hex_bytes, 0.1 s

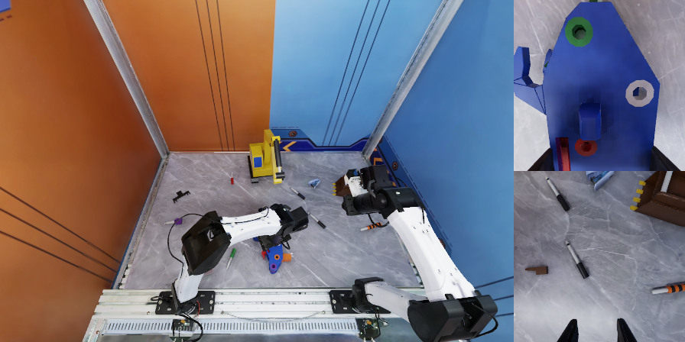R 327 656 396, -6 88 47, 99 0 14, 30. L 56 817 333, -10 98 17, 91 2 42, 71. Camera 874, 0 76 65, 100 0 0

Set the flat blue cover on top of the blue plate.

800800800800800800AD87FA7FB81D7E9800804B14
